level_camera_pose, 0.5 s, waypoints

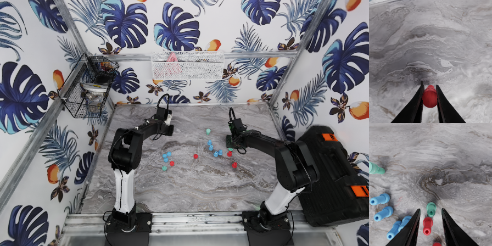R 260 822 515, 4 89 45, 99 2 -12, 40. L -113 832 618, 18 85 49, 96 -4 -29, 25. Camera 881, -1 77 63, 100 2 0
R565706379504589545599502488040 L472708405518585549596496471025

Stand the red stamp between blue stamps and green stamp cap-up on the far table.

R565706378504590543599502487040 L471711405515586549596499472019
